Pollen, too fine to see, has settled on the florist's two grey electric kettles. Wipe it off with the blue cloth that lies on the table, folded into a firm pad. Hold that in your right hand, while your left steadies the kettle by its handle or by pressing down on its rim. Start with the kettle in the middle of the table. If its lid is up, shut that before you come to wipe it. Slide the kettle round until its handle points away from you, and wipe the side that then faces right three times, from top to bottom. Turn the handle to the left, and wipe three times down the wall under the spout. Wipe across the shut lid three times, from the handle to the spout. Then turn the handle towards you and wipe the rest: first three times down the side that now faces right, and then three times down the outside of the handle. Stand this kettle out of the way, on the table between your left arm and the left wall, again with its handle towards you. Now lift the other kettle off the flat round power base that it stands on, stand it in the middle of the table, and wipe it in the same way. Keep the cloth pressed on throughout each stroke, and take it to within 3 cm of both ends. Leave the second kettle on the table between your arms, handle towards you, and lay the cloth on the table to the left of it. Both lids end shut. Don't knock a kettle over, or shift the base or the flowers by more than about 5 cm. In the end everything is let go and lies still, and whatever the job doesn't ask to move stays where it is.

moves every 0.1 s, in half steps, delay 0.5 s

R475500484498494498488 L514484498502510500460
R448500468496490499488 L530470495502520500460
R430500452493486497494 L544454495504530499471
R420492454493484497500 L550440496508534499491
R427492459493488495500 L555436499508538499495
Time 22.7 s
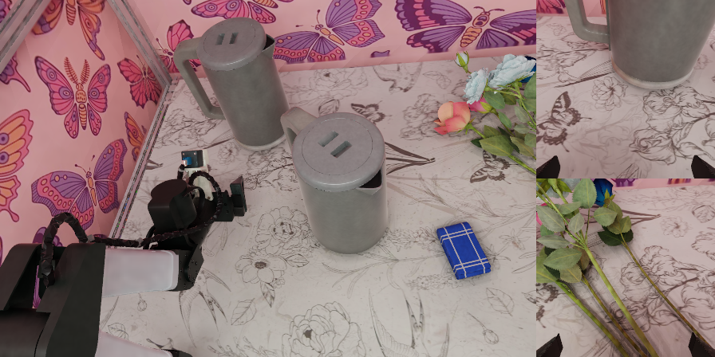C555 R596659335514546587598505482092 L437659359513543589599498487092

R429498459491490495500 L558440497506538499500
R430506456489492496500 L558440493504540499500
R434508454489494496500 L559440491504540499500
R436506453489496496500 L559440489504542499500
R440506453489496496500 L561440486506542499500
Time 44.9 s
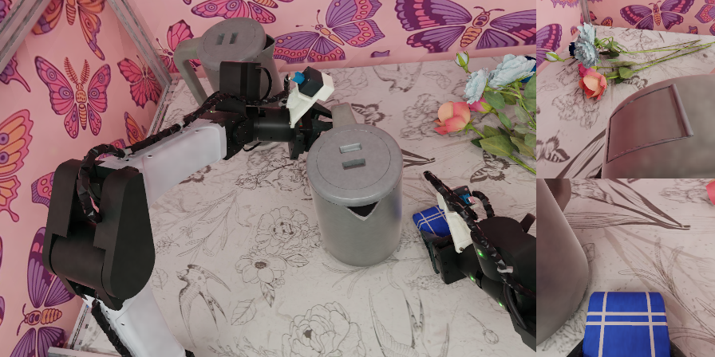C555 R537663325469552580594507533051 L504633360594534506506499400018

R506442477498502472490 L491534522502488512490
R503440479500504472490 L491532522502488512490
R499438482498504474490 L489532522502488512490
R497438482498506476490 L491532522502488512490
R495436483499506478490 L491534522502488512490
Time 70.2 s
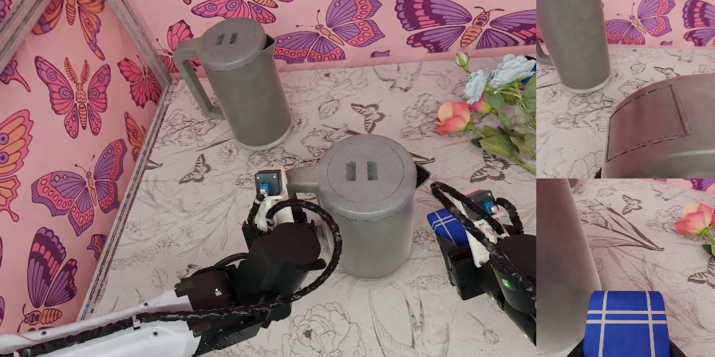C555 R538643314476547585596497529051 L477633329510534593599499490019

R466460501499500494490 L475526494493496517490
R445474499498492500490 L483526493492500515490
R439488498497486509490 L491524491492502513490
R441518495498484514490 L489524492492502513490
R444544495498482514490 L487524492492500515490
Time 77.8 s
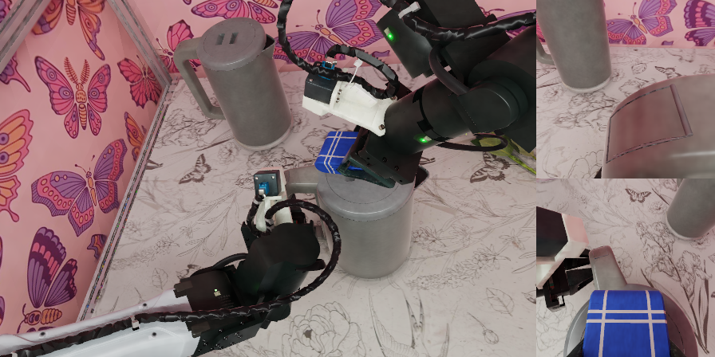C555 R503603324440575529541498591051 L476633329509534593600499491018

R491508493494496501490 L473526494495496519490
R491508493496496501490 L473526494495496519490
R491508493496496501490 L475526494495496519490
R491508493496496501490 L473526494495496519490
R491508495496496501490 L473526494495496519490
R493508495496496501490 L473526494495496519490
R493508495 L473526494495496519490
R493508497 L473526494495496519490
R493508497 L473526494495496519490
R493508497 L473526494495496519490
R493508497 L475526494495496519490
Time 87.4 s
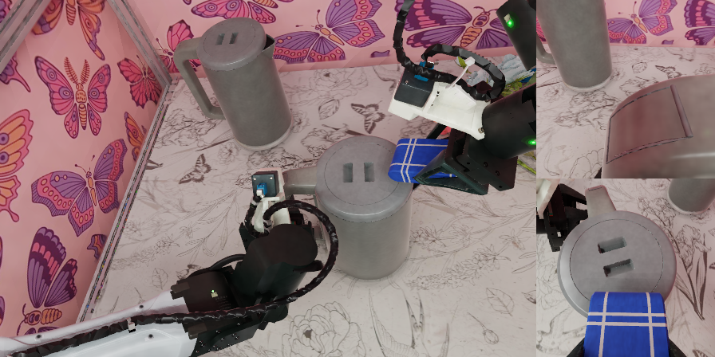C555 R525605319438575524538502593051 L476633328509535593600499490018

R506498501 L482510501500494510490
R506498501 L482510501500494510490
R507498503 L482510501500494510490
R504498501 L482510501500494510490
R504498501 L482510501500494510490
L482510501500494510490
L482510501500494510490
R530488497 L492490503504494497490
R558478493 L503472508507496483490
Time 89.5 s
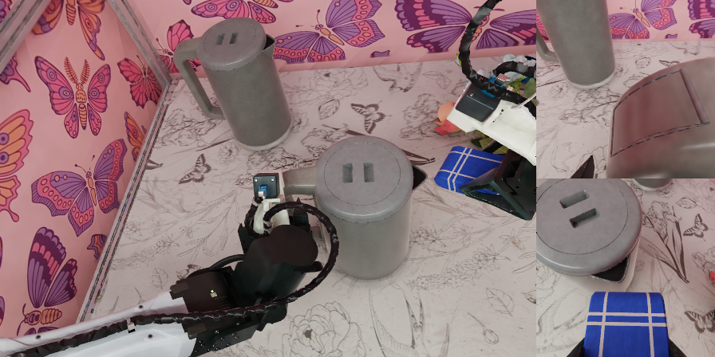C555 R539610315447573542560498580051 L474635328508537593599503490044

R518508522526546510490 L517404503504506459527
R519518519528552512490 L524394510500518464514
R524516523530558513490 L534392511495528468500
R520498527528548514490 L542396510494536475500
R517478528526534512490 L544398509493540479500
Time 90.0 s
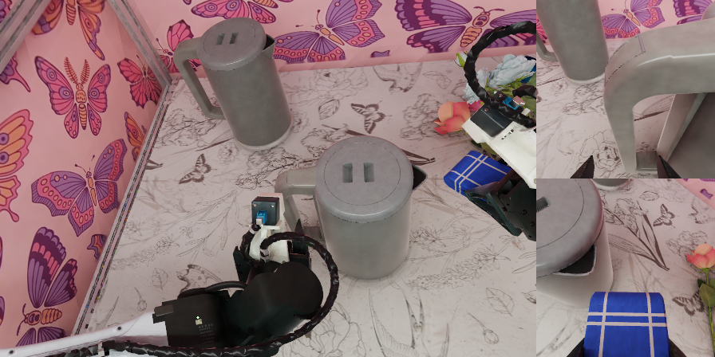C555 R542615316458568560579494561051 L474632317512537592598508484057

R515466528522524511490 L546398511495542481500
R509468521520516509490 L549392513495542481500
R506474515515510506490 L551390514497544480500
R504478512513508506490 L551388518499544480500
R504480510513508506490 L550396520499542484500
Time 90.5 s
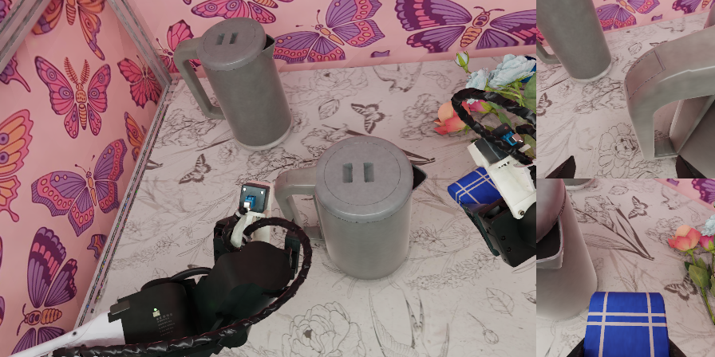C555 R544624315472564572590491543051 L470627318517547587595517472070

R504480510513508504490 L550400522502542486500
R504480510513508504490 L551402526502542486500
R504480510513506504490 L549404529502540486500
R502480510513506506490 L550404533504540485500
R502480510513506506490 L550408535504538485500
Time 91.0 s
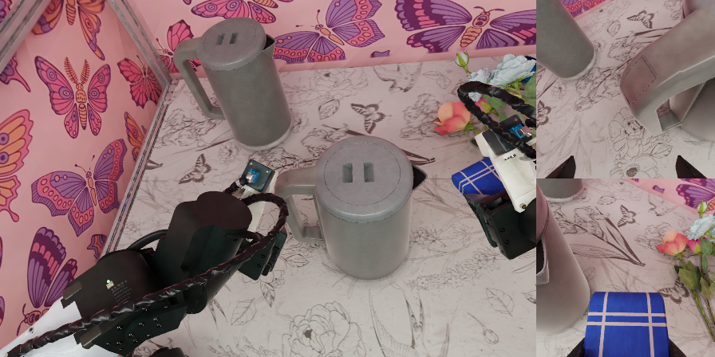C555 R545622317475561575592491538051 L467624319526566570580527446070

R501480508513506506490 L548412537504538487500
R501482508511506504490 L547416539504538487500
R501482508511506504490 L547420543506536489500
R501482508511506504490 L545426543506536489500
R501482508511506504490 L546430545504536489500
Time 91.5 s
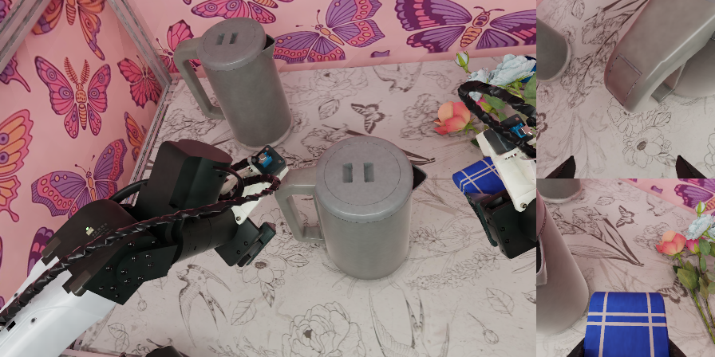C555 R545622317475560576592491537051 L467623320528581551560527425070

R501482508511506504490 L544436548504534489500
R501482508511506504490 L546440547503532491500
R501484508511504504490 L546448545503532491500
R501488506509504505490 L543452544501532492500
R501494504 L541460542501530494500
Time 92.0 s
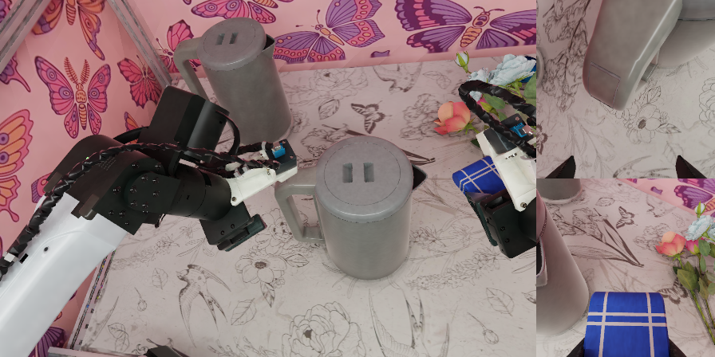C555 R545622317475560576592491537051 L467621321526593526532517407070

L541464542501530494500
L543470540499530494500
L540472538506516489500
L535472527508504487500
L526470512508494485500
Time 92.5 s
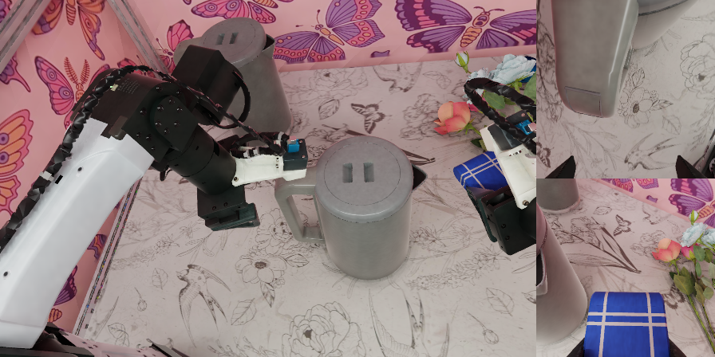C555 R545620318476556579593491535051 L467620321518598503504502400070

L526468512510490484500
L527468514510488484500
L527468514510486484500
L527468516510484484500
L527468516510484484500
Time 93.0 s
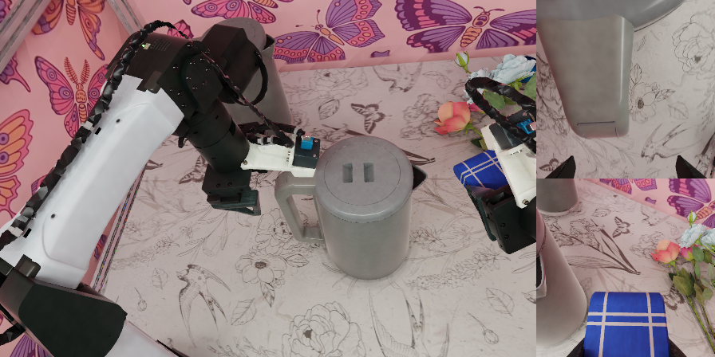C555 R545619318476556579593491534051 L470621325514599496487498401070

L527468516510484484500
L527468516510484484500
L527468516510484484500
L527468516510484484500
L525472514508484485500
L520482511506486489500
L513490508505488493500
L511492508505490493500
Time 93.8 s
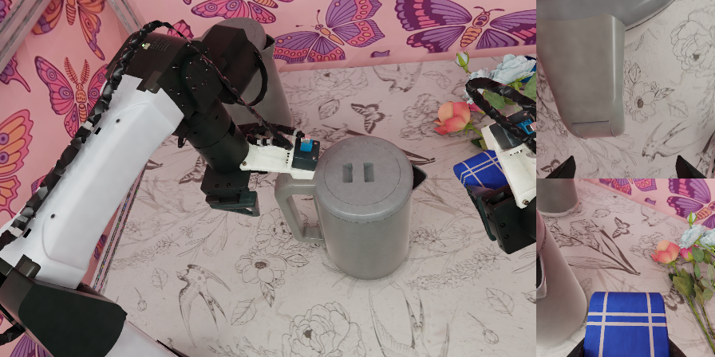C555 R545619318476555580594491534051 L470620325515599496485498401070

L510492511505492493500
L510492511505492493500
L510492511505492495500
L510492511507494495500
L510492511507492495500
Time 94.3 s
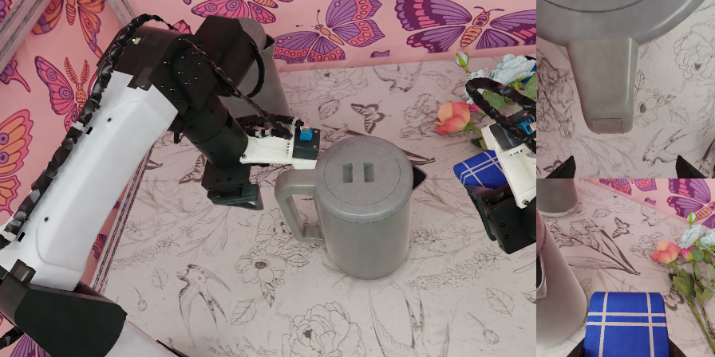C555 R545619318476555580594491534051 L472618326519598498489500401070

L508492513507492495500
L508492513507492495500
L508492513507492495500
L508492513507492495500
L525500516505490495500
L542508522505488495500
L554518522505492495500
L559524527505494495500
L552524532507494495500
L548520533509494494500
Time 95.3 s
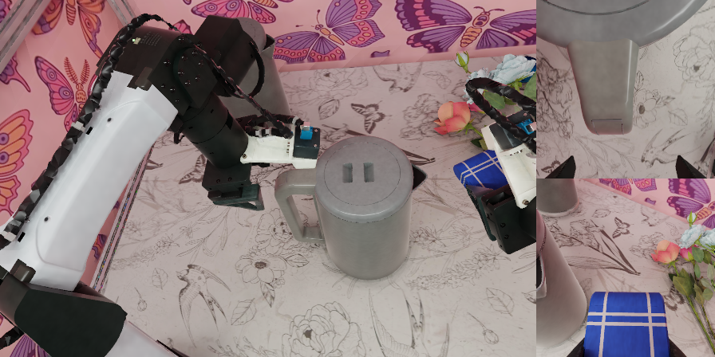C555 R545619318476555580594491534051 L472617325519598498491499400070

L546516533511496492500
L546514533513496492500
L544516534513496492500
L542516534513496492500
L536516535511498494500
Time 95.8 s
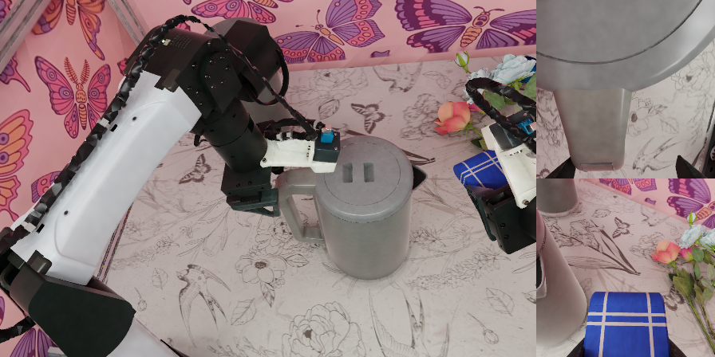C555 R545619318476555580594491534051 L477620323517598494493495400070

L527518530510500496500
L520520525508502497500
L518516523508502497500
L518516523510502496500
L518514525510502496500
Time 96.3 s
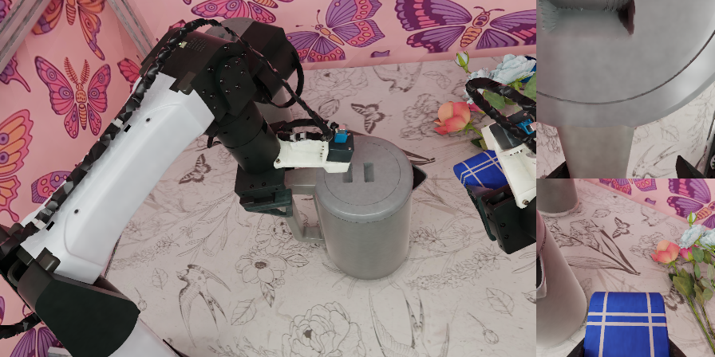C555 R545619318476555580594491534051 L481621323518598494494495400070

L518514525510502496500
L518512525510502496500
L520512527510502496500
L520512527510502496500
L521512529511502494500
L521512529511502494500
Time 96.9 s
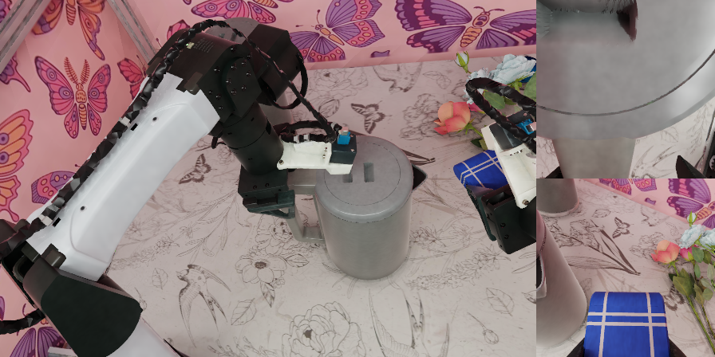C555 R545619318476555580594491534051 L481622323517598493494494400070

L521512529511502494500
L520512527512502496500
L520512527510502496500
L518512525510502496500
L519512527510502496500
L521512529511502494500
L521512529511502494500
L521512529511502494500
L519512527512502496500
L519512527510502496500
L519512527510502496500
L519512527512502496500
L521512529511502494500
L521512529511502494500
L519512527512502496500
L519512527510502496500
L519512527510502496500
L519512527512502496500
L521512529511502494500
L521512529511502494460
L519512527512502496460
L520512525509502494460
L518512522507502495467
L518512522507502495468
L520512521507502495468
L520512521507502495490
L520510521507502495490
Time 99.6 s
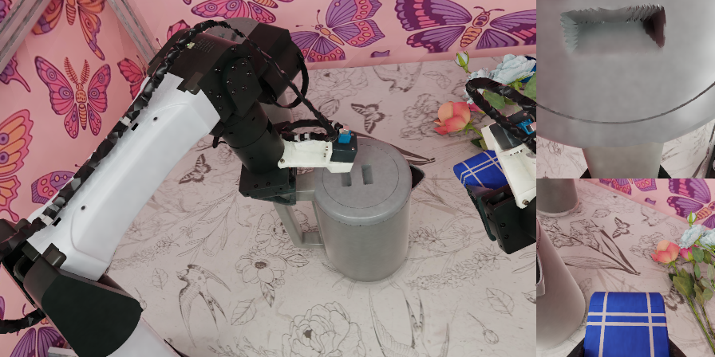C555 R545619318476555580594491534051 L482622324517598495494496400034

L518512522507502495490
L518512522507502495490
L520512521507502495490
L520512521507502495490
L520512521507502495490
L518512522507502495490
L520512521507502495490
L517512520508502497490
L517512520508502497490
L517512520508502497490
L517512520508502497490
L517512520506502497490
L517512520506502497490
L515510520508502497490
L515510520508502497490
L515512518506502497490
L515512520506502497490
L515510520506502497490
L517510518506502497490
L515512518506502497490
L515510520508502497490
L515512520508502497490
L515512520506502497490
L519494517513490490490
L521478517520478483490
L522478513518462483490
L524478512518452483490
L531478515518446483490
L534478521518442483490
L534476525518436483490
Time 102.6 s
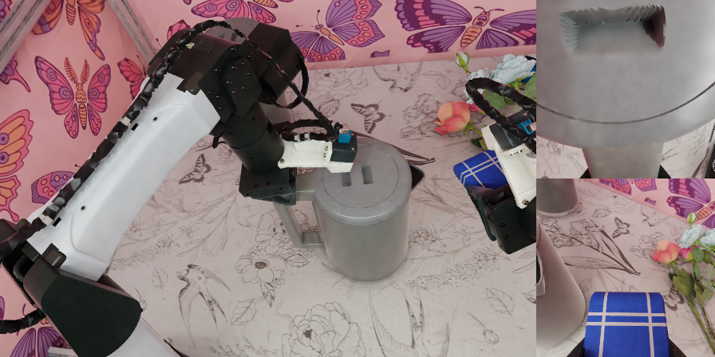C555 R545619318476555580594491534051 L481622324518598495497496400034

L532476525518432483490
L532476523518430485490
L530476524518428485490
L530476522518428487490
L529476520516426487490
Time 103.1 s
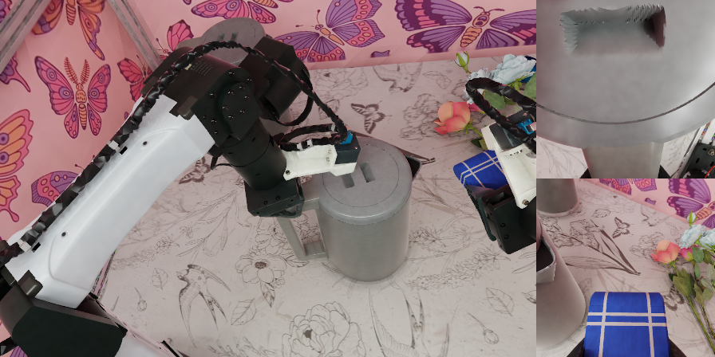C555 R545619318476555580594491534051 L483622318518598499522495403034

L529476518516426487490
L531476515514426488490
R494500513494488501490 L535476515514428488490
R486498525488476502490 L538476512514430488490
R477496536482466503490 L545476513512430488490
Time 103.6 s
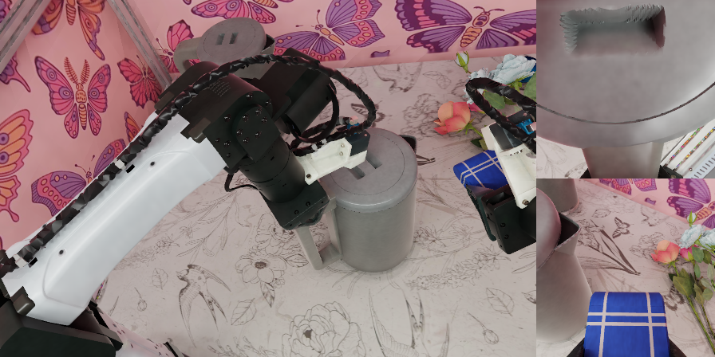C555 R545619318476555580594491534051 L487622315518598505550495414034

R470488541481458505490 L550476518512428488490
R465488534483454507490 L548478521512428488490
R466492526483454509490 L542478520512432488490
R470496513485460508490 L530478522513442490490
R473498506487466506490 L521484519509454493490
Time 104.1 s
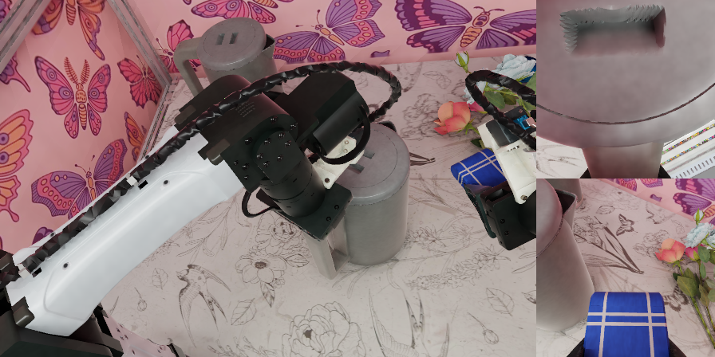C555 R545620320473559576592493538051 L491622311514598510578496437034

R478496501491472506490 L517490516508464497490
R482496503491476506490 L512494512506470499490
R486496504493480505490 L509498509506474501490
R487498508493480505490 L509502507504476501490
R487498508491480506490 L507508505503476504490
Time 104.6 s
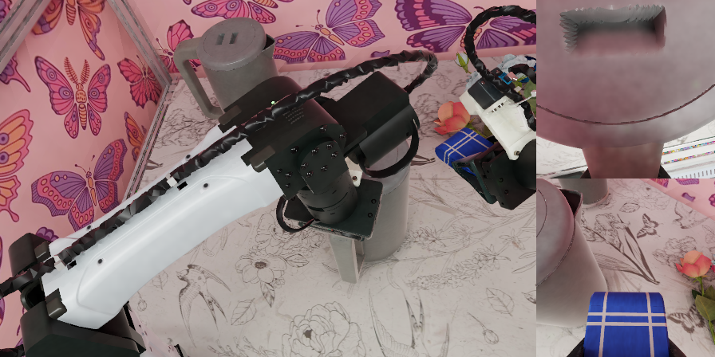C555 R542619329457565563583501556051 L498622309510599514594496465034

R491498506493484505490 L505508507503480504490
R492496499495488505490 L503508508503484504490
R493498495497490505490 L502508510503488504490
R495496495497492505490 L500508510503490504490
R495496497496494503490 L500508510503490504490
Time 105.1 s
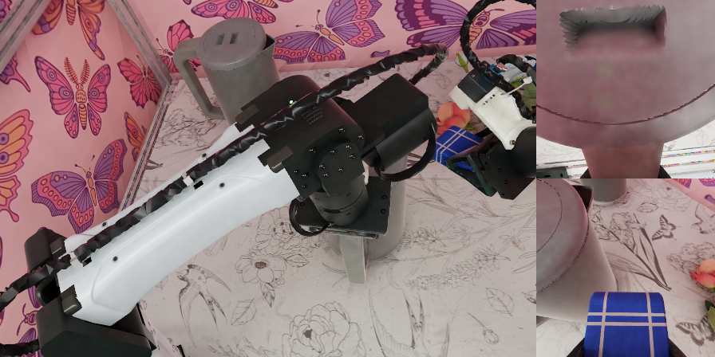C555 R540619331449566556576504564051 L500622308508599515597496477034

R498496498496494503490 L500508510503490504490
R498496498496496503490 L500508510503490504490
R498496500496496503490 L500508510503490504490
R496496501497496505490 L500508510503490504490
R496496501497496505490 L500508510503492504490
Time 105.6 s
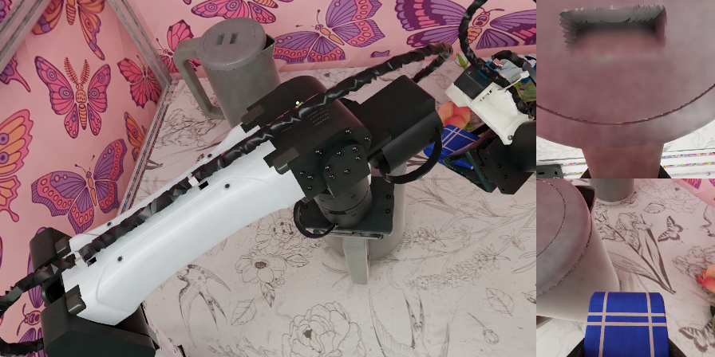C555 R539619331447566553574506567051 L500622308507599515598496480034

R496496501497496505490 L498508511503494504490
R498496500497496505490 L497508509503494504490
R496496501496496503490 L499508508503496504490
R498496500 L499508508
L497508509
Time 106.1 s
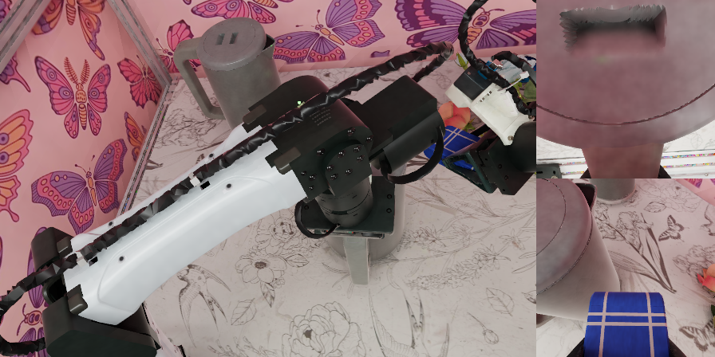C555 R539620331447567552574506567051 L501622308507599515598496482034

L497508509
L497508509
L499508508
L499508508
L499508506
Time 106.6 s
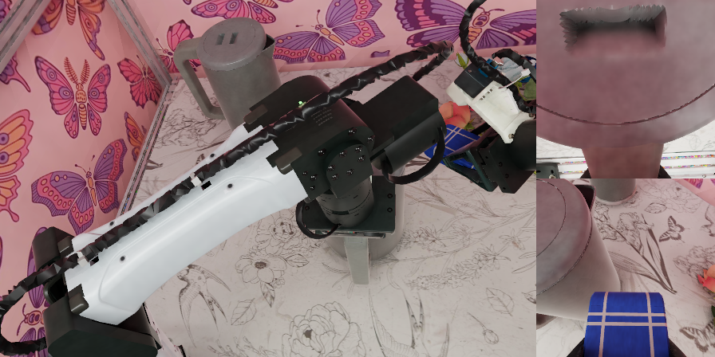C555 R539619331446566552573507568051 L501622308507599516599496484034

L497508509
L497508509
L497508509
L499508508
R471496495498498500490 L507508503
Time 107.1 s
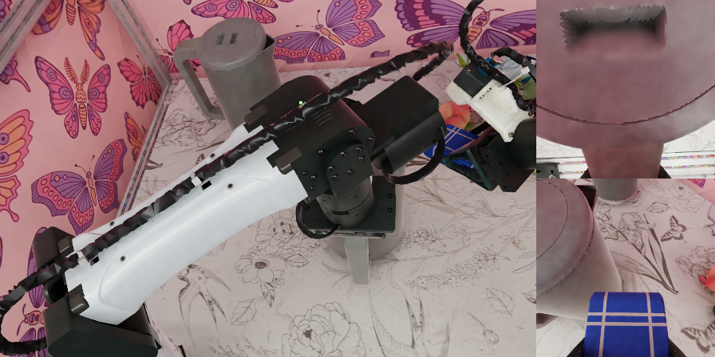C555 R539619331445567551573508568051 L501622308507599516599496484034

R442490489496494501490 L516510499503504504490
R439490487496494501490 L518510499503504504490
R443498485496494503490 L529508502504508497490
R453506485495492509490 L539508504505512493490
R455536485495490509490 L535508505505512493490
R459564484497490509490 L533508503503514495490
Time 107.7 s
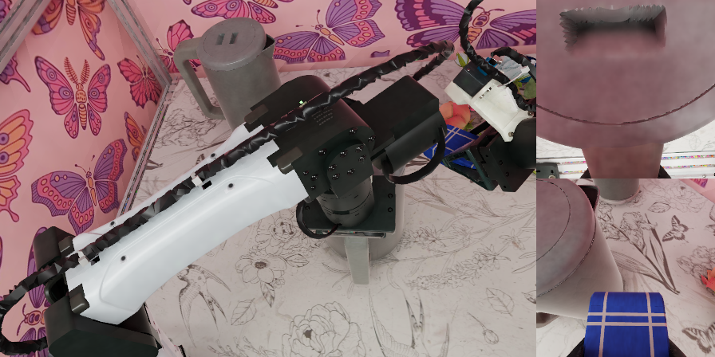C555 R537618331444567549572508569051 L501622308507599516599496484034

R461568484497488507490 L531508503503514495490
R462578476497496509490 L531508503503516495490
R464574475502502512490 L529508504503516495490
R463568473502504512490 L529508504503516495490
R466562475506508513490 L527508504503516495490
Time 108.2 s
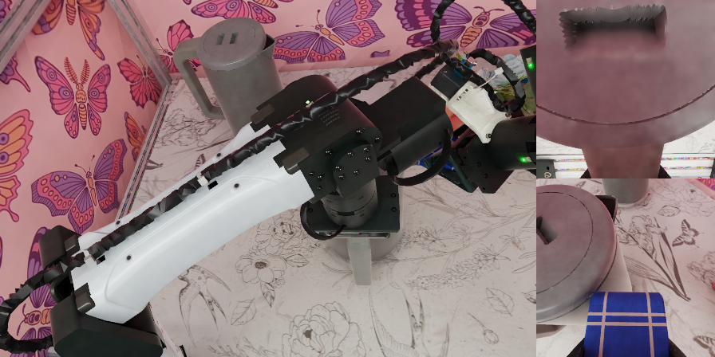C555 R532619330444567549571509570051 L501622307506599516599496488034

R467556483512514514490 L527508504504516497490
R468542487514510514490 L527508504504518497490
R468548491516514514490 L525508504504518497490
R469546499521518515490 L523508504504518497490
R471536498519514515490 L525508504504518497490
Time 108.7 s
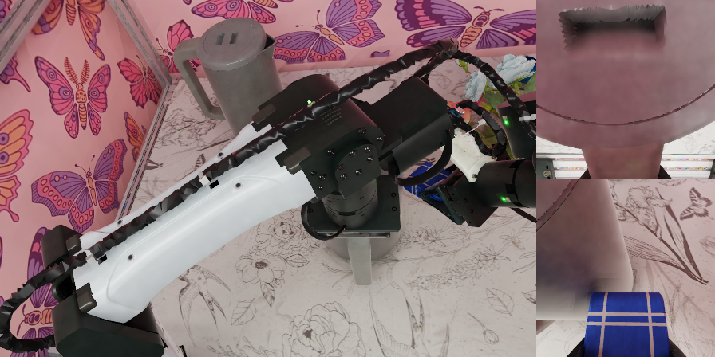C555 R532637328447570549575511565051 L501622307505599516599497489034

R472540500519516515490 L523508502504518497490
R473546506521520515490 L521508503504516497490
R473534506520516513490 L521508503504516497490
R475538508518512513490 L521510503504518497490
R476532514521510515490 L521510503504518499490
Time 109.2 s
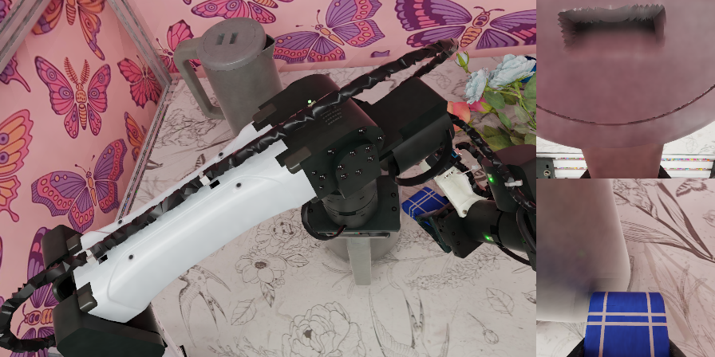C555 R532651324453567557582510556051 L501622307505599516599497489034

R478528514521508515490 L521510503504516499490
R477518510518504513490 L521508503502516498490
R507484517520508511490 L512510502502516502490
R537478518517512505490 L506510501503514504490
R556474520514516502490 L502510502501514506490
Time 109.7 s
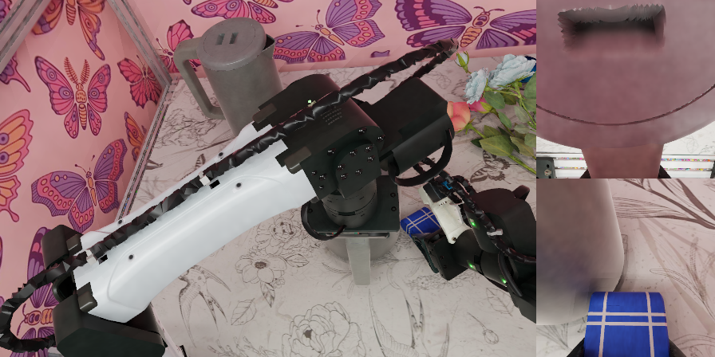C555 R531665323459565563588509547051 L501622307504599516599497489034

R551446516512510500490 L502510502501514506490
R534416509510500500490 L505510503503514504490
R518398501506494499490 L505510503503514504490
R508428499502494498490 L505510503503514504490
R507442495493486495490 L505510503503514504490
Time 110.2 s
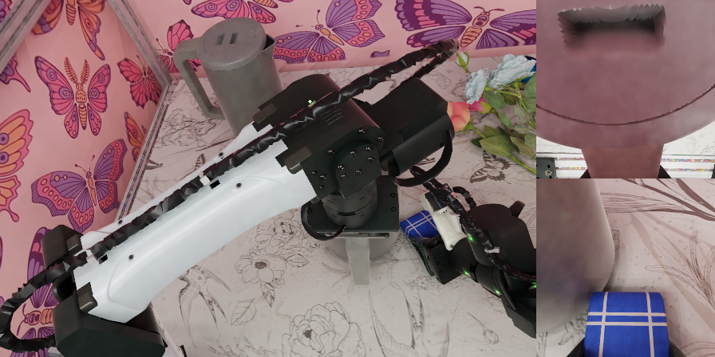C555 R533670324460561569589509544051 L501622307504599516599498489034

R510454488484478490490 L505510503503514504490
R513434492484474490490 L505510503503514504490
R505442491491478493490 L505510503501512504490
R497444484491474491490 L504510501501510504490
R495452479484472490490 L504510501501510504490
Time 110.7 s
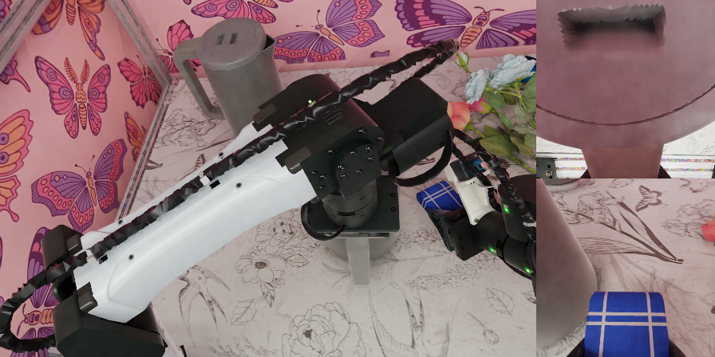C555 R538654328460555573590508544051 L501622307504599516599498489034

R496432485484470490490 L506510501501508504490
R496448488491478493490 L507510503501508504490
R491460481487478492490 L506510501501508504490
R486470476482480491490 L506510501501508504490
R481448485482478491490 L506510501501508504490
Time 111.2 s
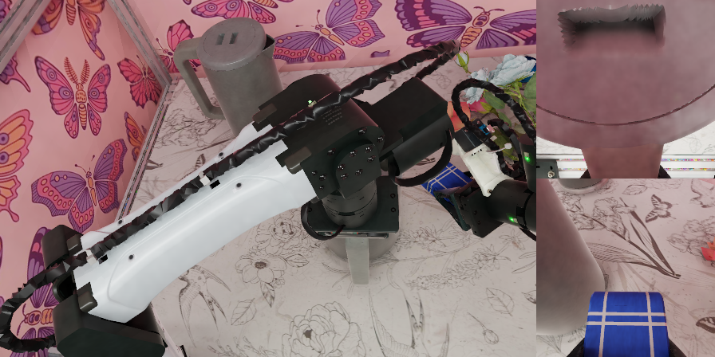C555 R539641330453561564583507555051 L501622308504599516599498487034

R463438484489482496490 L511510502502510500490
R448448476489486498490 L517510503502510498490
R457482470488490498490 L517510503502510500490
R455506471488490502490 L527508502501512496490
R454518475491488507490 L541508502502516489490
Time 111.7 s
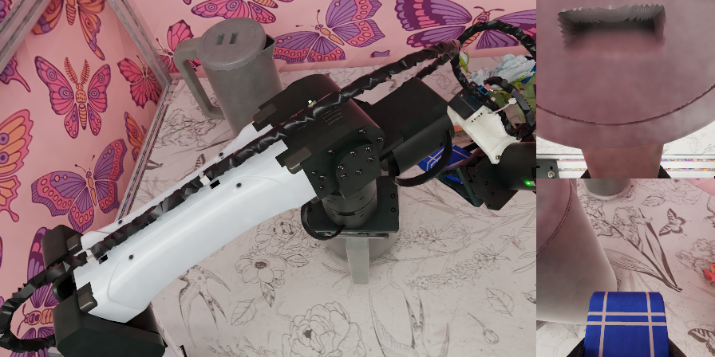C555 R538626332447565554575507565051 L501622308504599516599498487034

R456548477491490507490 L539508502502514489490
R460576476491490506490 L537508502503514491490
R461578474491488506490 L537508502503516491490
R463584469493494507490 L535508503503516491490
R463580471500502512490 L535508503503516491490
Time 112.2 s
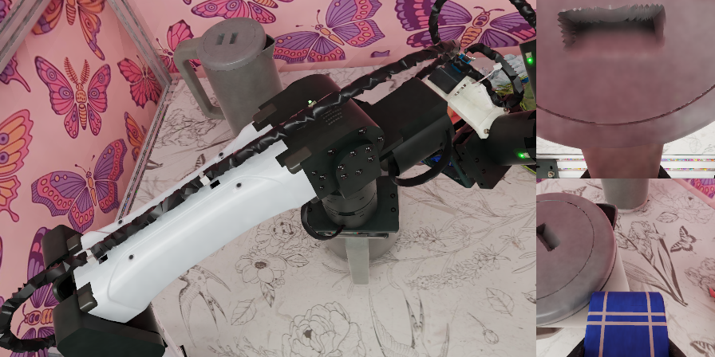C555 R532616331444566550571507570051 L501622308504599516599498487034

R463572471502504512490 L535508503503518491490
R465564473506508513490 L533508503503518493490
R465552483515514516490 L533508503503518493490
R466538487515510516490 L533508503503518493490
R466544491516514514490 L531508503503516493490
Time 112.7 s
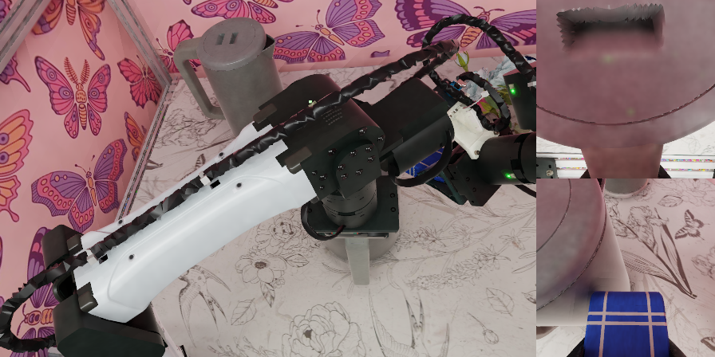C555 R532628330446568549573509568051 L501622307504599516599498489034

R467544499519518515490 L529508504503516493490
R467536499519514515490 L529508502503516493490
R467544499519516515490 L529508502501516494490
R468548503521518515490 L527508502501516496490
R468534503521514515490 L527508502501516496490
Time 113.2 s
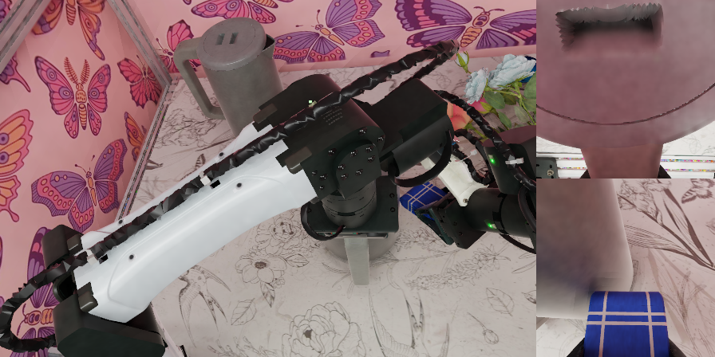C555 R531646325451569553579511560051 L500622307503599516599499489034

R468536505519510515490 L527508502501516496490
R472532513521508517490 L527508502501514496490
R471516511521504515490 L527508502501514496490
R471504509519500515490 L527508502501514494490
R473490510519498515490 L527508502501514494490
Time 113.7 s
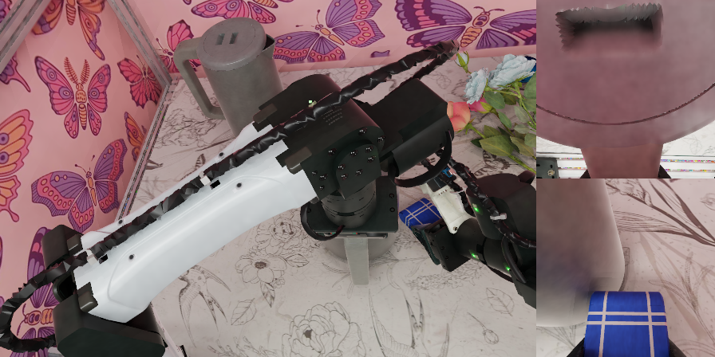C555 R530662322459566562587509549051 L500622308503599516599499489034

R492486511516500512490 L522508501501514496490
R506482511514502510490 L520510501500512498490
R517480507511504508490 L518510499500512498490
R521480507511506506490 L516510499500512498490
R525480506511506502490 L514510500500512498490
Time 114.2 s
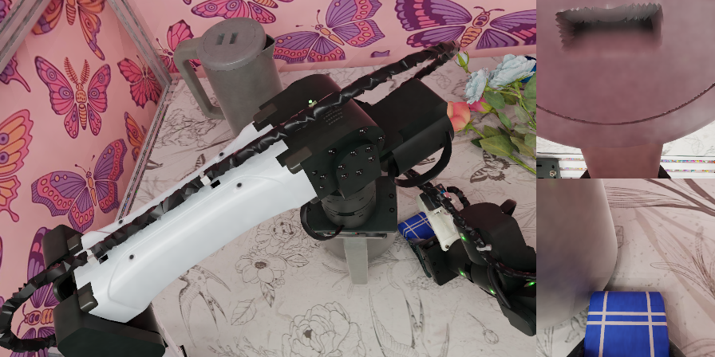C555 R530670324461563567589507544051 L500622308502599517599500488034

R525480504510506500490 L514510500500510500490
R525478504510506500490 L512510500500510500490
R525480502510506500490 L510510498500510500490
R524484500508506501490 L510510498500510500490
R524486500508506499490 L508510499498510502490
